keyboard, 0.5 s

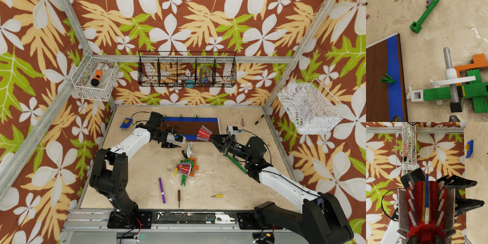R 144 619 406, -86 1 50, 1 100 0, 16. L -10 723 447, 79 60 8, -20 38 -90, 43. Camera 874, 1 78 63, 100 -1 0

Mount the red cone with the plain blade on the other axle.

R> x16 L> a8 f13 s7 k8 q1 j3
